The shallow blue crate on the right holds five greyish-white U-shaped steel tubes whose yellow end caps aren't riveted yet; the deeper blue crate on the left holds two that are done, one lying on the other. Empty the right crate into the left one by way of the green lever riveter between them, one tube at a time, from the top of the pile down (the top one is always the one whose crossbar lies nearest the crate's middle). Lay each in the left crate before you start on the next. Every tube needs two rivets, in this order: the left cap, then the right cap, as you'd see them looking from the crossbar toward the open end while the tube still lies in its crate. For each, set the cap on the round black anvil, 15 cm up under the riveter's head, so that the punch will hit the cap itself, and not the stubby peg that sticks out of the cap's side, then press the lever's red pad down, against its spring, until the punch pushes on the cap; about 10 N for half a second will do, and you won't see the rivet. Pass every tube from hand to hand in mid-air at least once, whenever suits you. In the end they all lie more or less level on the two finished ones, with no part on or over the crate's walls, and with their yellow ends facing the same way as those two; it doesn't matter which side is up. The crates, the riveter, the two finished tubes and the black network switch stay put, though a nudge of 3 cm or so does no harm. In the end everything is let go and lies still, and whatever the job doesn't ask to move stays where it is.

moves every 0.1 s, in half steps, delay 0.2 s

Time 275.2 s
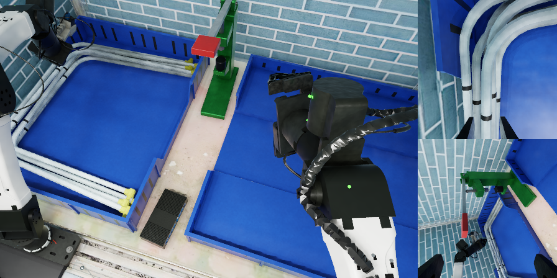C558 R525616346483544588515590459094 L378678436479591535589532469024

L530402436495502506540
L535382426498502507530
L539370417500502508521
L539370410500502508506
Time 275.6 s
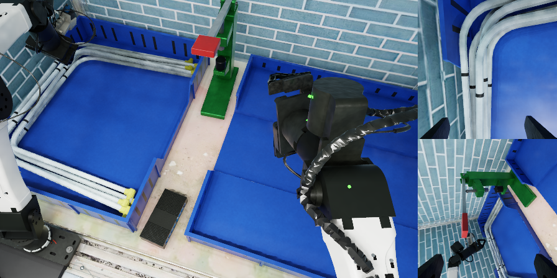C558 R525616346483544588515590459094 L384667431480592535590531468080

L536382401500500508500
L534394395496500508500
L527408399496498508500
L522420403494498508500
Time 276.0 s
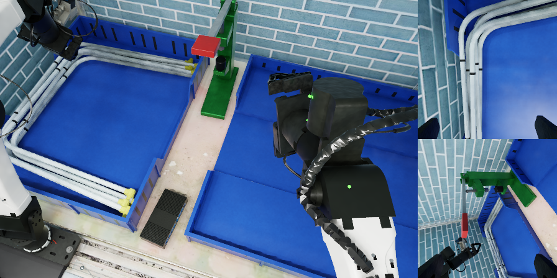C558 R525616346483544588515590459094 L393651420481591538589532468093

L509436422495498510500
L501446437495498510500
L493458456497498509500
L488466468497500509500
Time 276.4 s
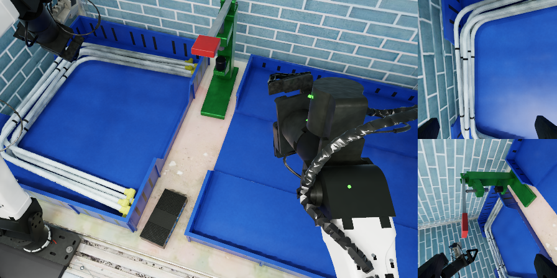C558 R525616346483544588515590459094 L399642410482591537590531468093

L485468473499500509500
L485468478501502510500
L485468480501502510500
L488470481501502510500
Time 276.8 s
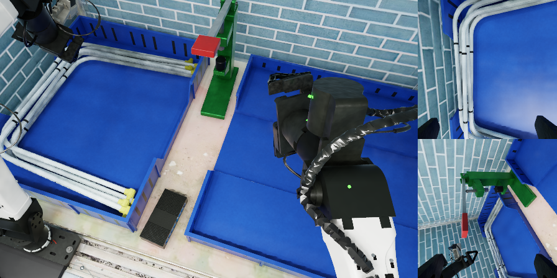C558 R525616346483544588515590459094 L399641407481592535590531469093

L490472482502504508500
L492480488502504506500
L496490493
L497502499
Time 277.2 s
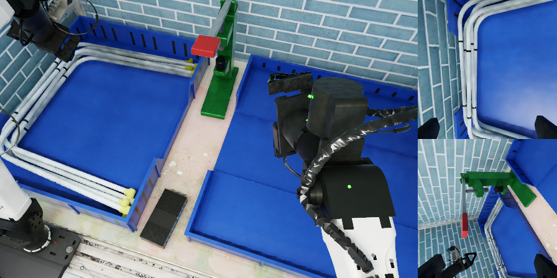C558 R525616346483544588515590459094 L398637405478591536589534470093

L501508502
L501508504
L501508504
L501508504
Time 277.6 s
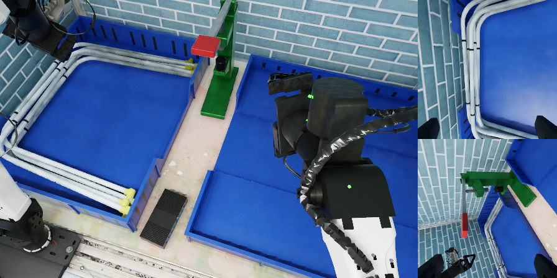C558 R525616346483544588515590459094 L398636404477590537588535469093

L501508504
L501508504
L501508504
L501508504
L501508504
L501508504
L501508504
L501506504
L501506502
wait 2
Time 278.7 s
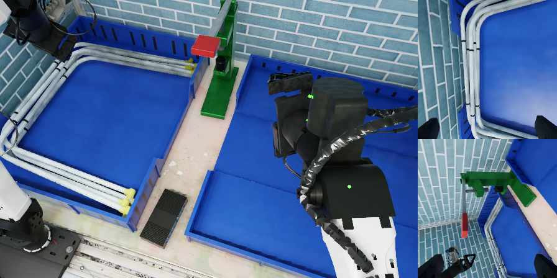C558 R525616346483544588515590459094 L398637405477590537588535468093

hold
hold
hold
hold
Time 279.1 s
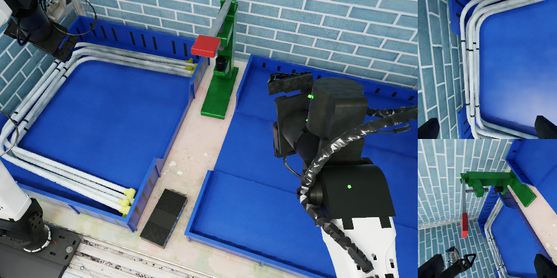C558 R525616346483544588515590459094 L398637405477590536588535468093

hold
hold
hold
hold
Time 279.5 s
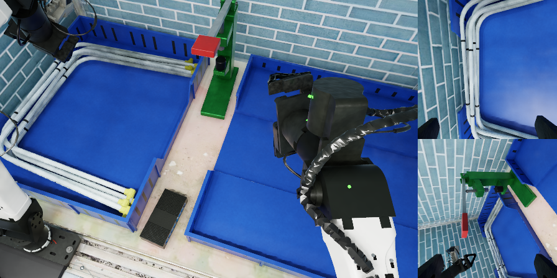C558 R525616346483544588515590459094 L398637405477590536588535468093

hold
hold
hold
hold
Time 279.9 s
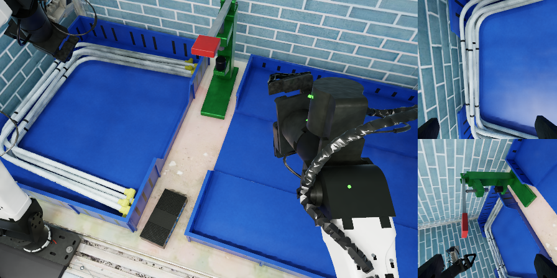C558 R525616346483544588515590459094 L398637405477590536588535468093

done
